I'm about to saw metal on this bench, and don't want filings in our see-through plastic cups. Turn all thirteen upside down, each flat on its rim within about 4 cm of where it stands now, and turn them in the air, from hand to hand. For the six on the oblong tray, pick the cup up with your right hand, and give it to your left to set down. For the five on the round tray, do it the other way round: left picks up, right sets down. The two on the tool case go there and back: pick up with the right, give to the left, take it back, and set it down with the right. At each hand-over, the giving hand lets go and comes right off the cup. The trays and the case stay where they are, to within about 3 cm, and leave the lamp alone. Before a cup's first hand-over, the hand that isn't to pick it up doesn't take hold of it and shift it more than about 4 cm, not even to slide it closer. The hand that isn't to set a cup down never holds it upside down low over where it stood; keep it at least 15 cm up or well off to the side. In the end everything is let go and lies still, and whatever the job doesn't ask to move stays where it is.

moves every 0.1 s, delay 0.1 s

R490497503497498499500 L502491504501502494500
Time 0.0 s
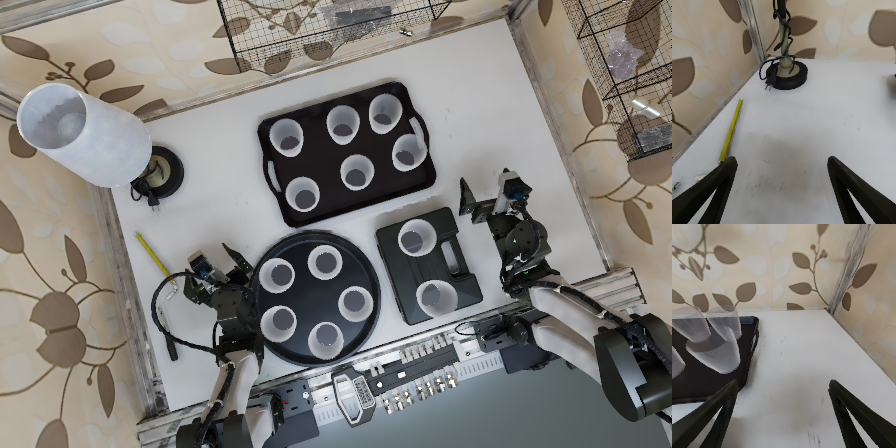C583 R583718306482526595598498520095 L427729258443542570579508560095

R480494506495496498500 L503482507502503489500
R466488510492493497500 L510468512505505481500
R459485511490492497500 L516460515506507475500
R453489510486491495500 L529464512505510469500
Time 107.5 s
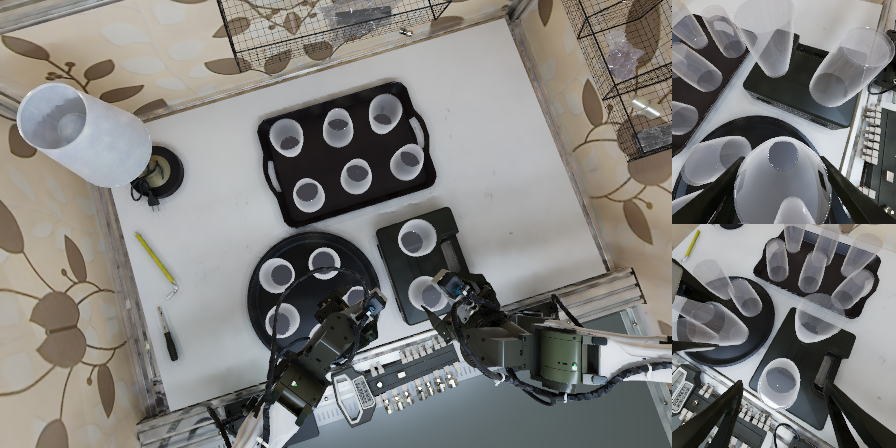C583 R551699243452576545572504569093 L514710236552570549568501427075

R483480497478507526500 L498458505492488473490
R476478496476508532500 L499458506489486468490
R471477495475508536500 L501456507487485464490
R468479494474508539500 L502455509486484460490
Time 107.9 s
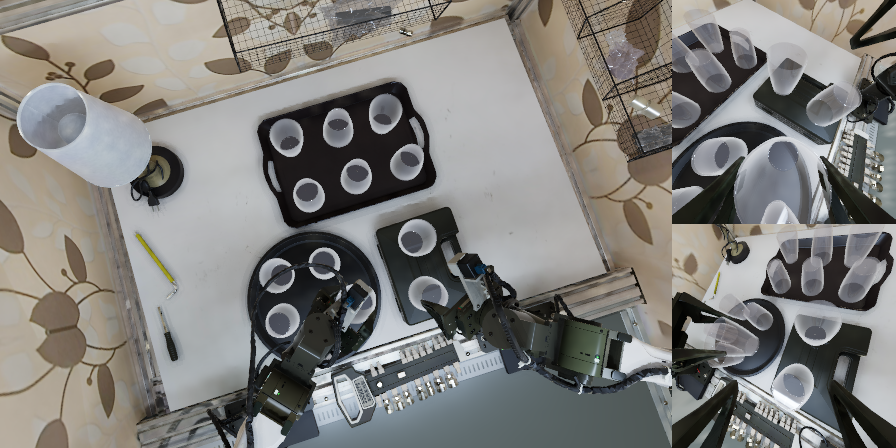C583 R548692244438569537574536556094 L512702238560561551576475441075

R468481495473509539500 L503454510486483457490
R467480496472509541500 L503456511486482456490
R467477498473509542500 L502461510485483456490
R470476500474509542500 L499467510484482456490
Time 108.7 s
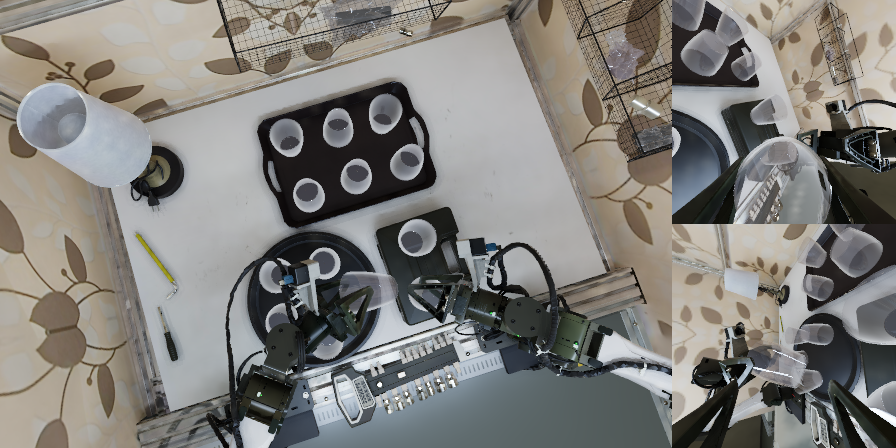C583 R534686246411532533536593507094 L512688245571528564544411490075

R485474505485507532500 L492469512490481460490
R487477504488505526500 L492473510492482465490
R489480503491503522500 L494476508494484469490
R492483501495502516500 L494480505498489478490
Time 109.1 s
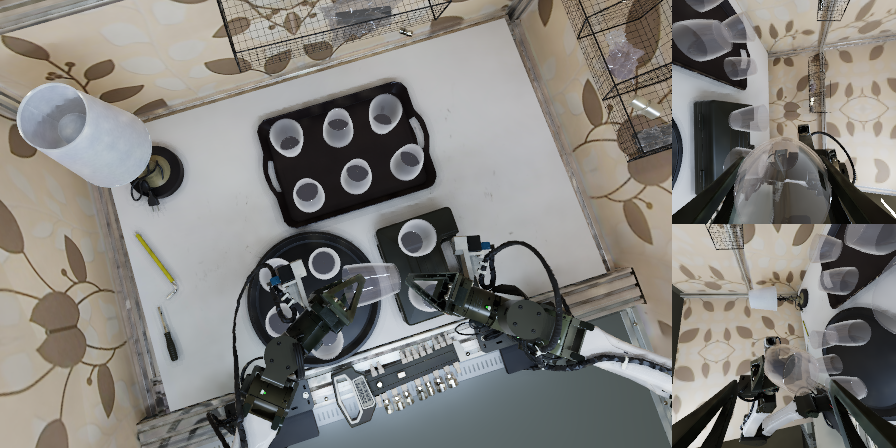C583 R530681248408516537514599492094 L511684248566516574513401509075

R495488499497500511500 L494482503501493486490
R497492497499499507500 L494486502503495491490
R498496496500498505500 L496489500504497495490
R498498496500498504500 L497491499504498496490
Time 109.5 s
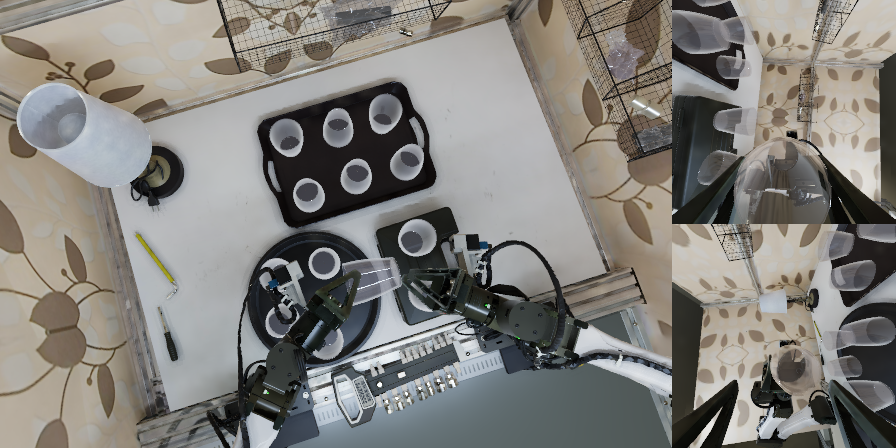C583 R530678249408510538506599489094 L510681249563511577503401511075

R498499496501498503500 L497492499504499497490
R499500496501498502500 L498493498503499498490
R499500496 L499493499
R499500497 L499496499
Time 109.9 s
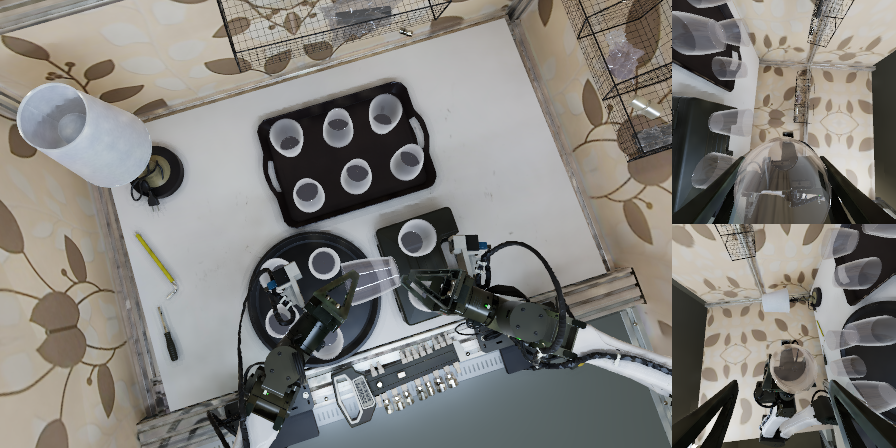C583 R529678249408508538504599489094 L510679249562507578500400509075

R499500498
hold
hold
hold
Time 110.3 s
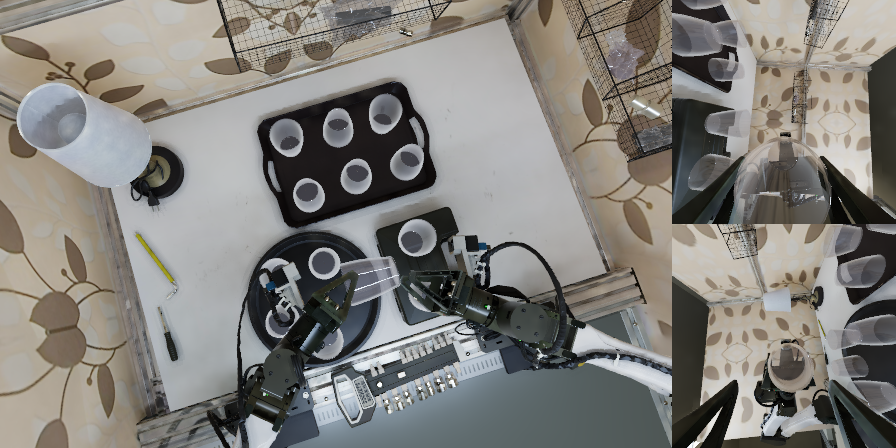C583 R529677248408507537503599490094 L510679249562506578500400508075

hold
R490503503
R479505506
R472506508
R471498508
R478484507502499505500
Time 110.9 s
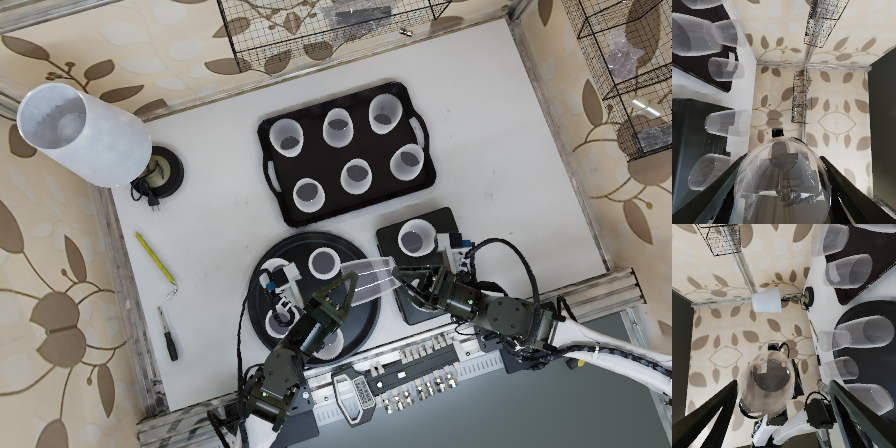C583 R522685251408514537510599487094 L509680249561508579501400510075

R484482505502499505500 L502495500
R490482502502499505500 L502494499
R494483502502500504500 L502494500
R496484502502500504460 L502495500
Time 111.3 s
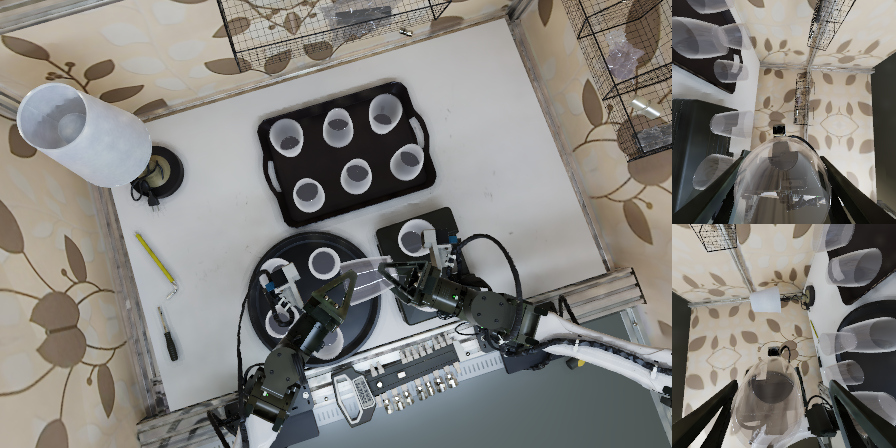C583 R518685251408513536509599488094 L509681249561508579501400510075

R497484502502500504460 L501495500
R497491501501500501460 L500494501
R498496500500499500460 L500493501
R498496500500500500460 L500494501
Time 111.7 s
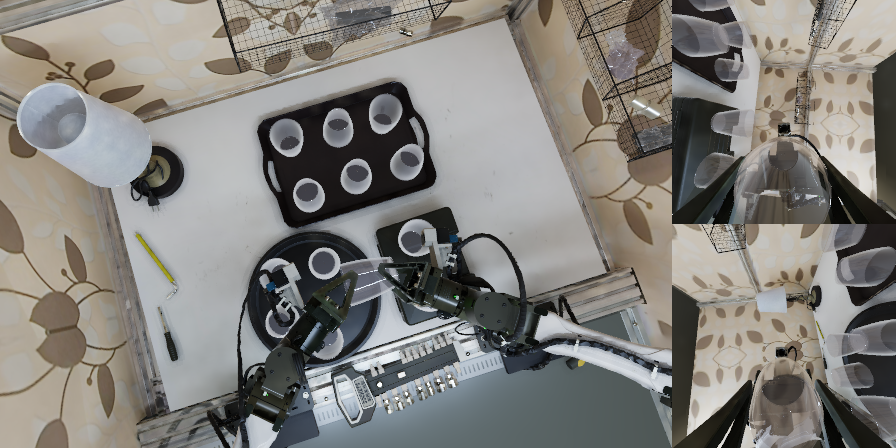C583 R518682252408509537505599489064 L509681249561509578501401510075

R498497500500500500460 L500494501
R498497500 L500494501502500499521
R499498500 L501495500501500500521
L501496500501501500519
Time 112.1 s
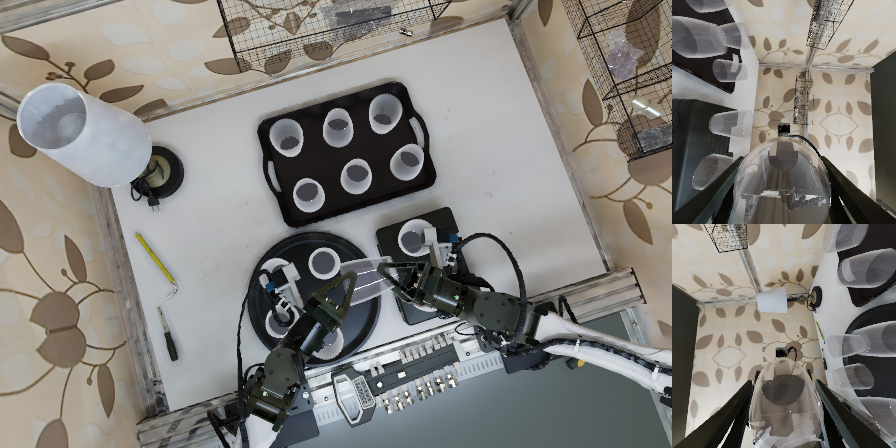C583 R517681252408510537506599490064 L509678249561505579500400507094

R501498500 L500504500
L500507500
L500507500
L496506496
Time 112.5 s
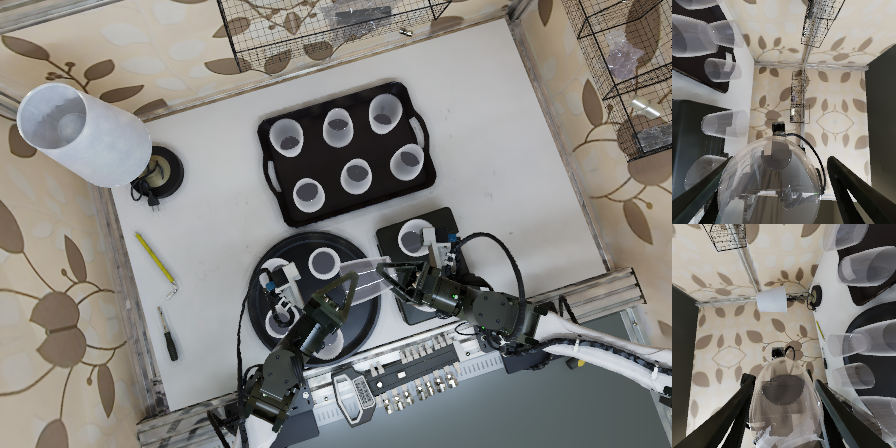C583 R517681252407509537506599489064 L510678249562505578499400507094

L492506492
R500500500504498497490 L484506482
R500501502508497494490 L477506474
R498508502514495488490 L472515475498499508500
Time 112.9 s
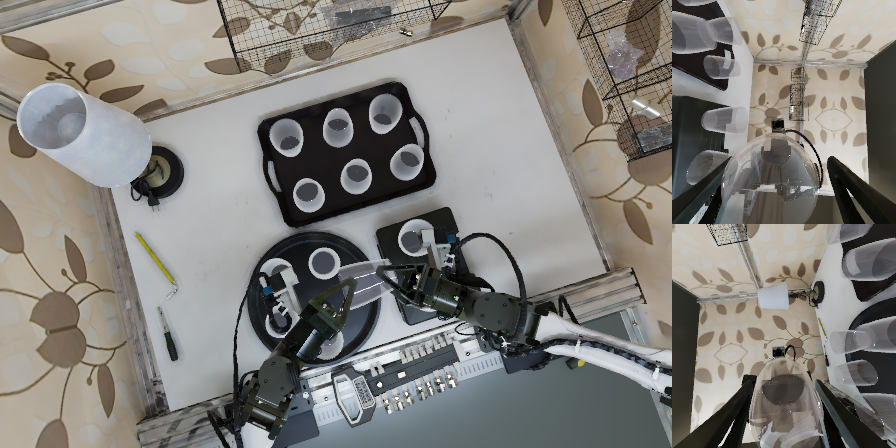C583 R516679250406507533504600491064 L507675244563503577499400505094

R496517501519494483490 L473523480497499515500
R496529499524493476490 L474536489496500525500
R494534495527491473490 L474543493495500532500
R493527491531487474490 L474551497493501539500
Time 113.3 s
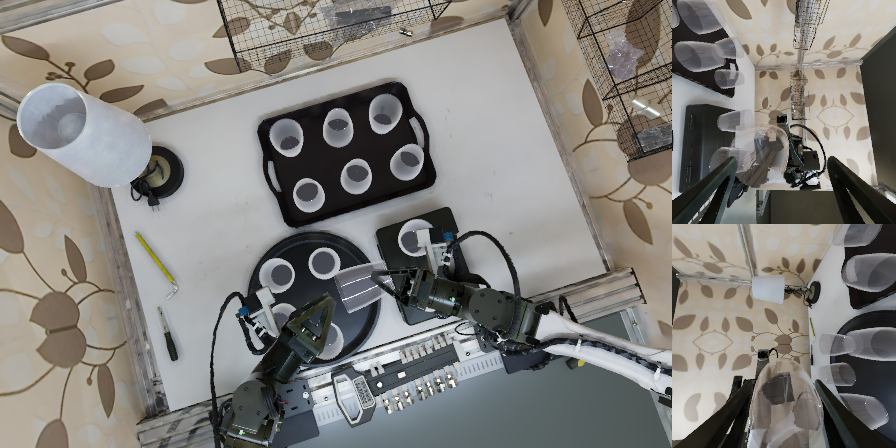C583 R515685249406519529523597510064 L497677240559510580515401501095

R493522489533485474490 L474551497494503543500
R493524486535483473490 L472554499495504547500
R493527484536482471490 L469559500495503549500
R495530484537482470490 L467560501495503551500
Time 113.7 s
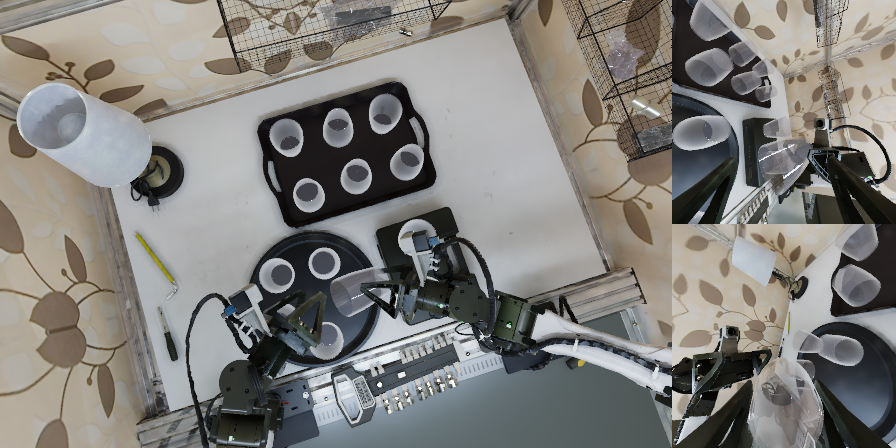C583 R513692245409535522541580543064 L489687241551533580553415502095

R497531486537482470490 L464557502496502552500
R499531489536483471490 L462551504497501552500
R499531491536485472490 L460547505498500551500
R499528492534486474490 L462543505499500549500
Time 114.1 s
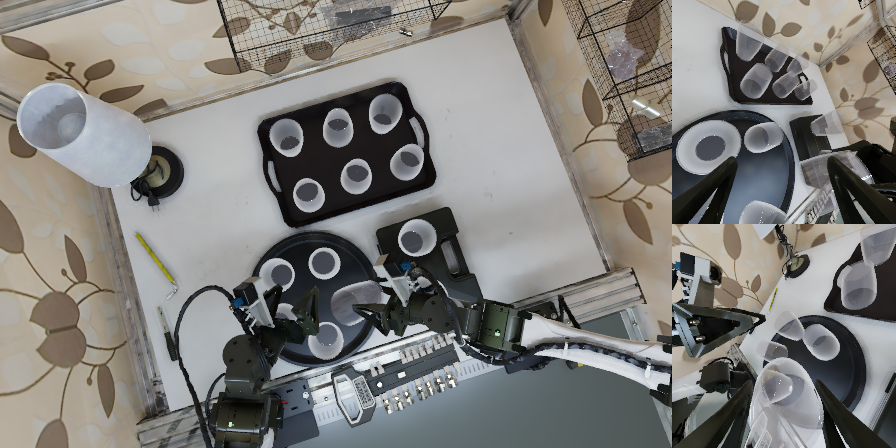C583 R511702238417553519547548574064 L479701244531553579586448501095

R499526493532487476490 L464542504499500546500
R499521495527490480490 L469542502498500540500
R499517496523492483490 L472542502497499535500
R500510501516496489490 L479531500497498524500
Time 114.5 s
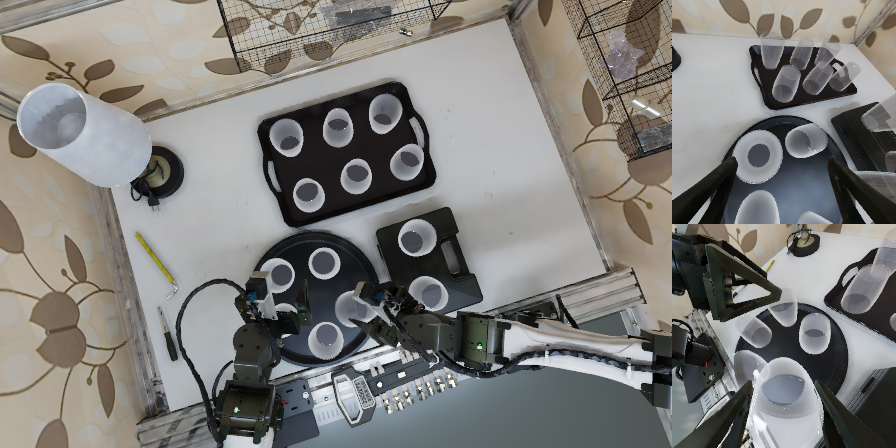C583 R511710233427564522542517589064 L472710246512560579599484498095

R501504505510499494490 L485520498498498515500
R501500508506501497490 L489514496498497509500
R500498507504501499490 L491513495498498506500
R499498506503501499490 L493515494496498505500
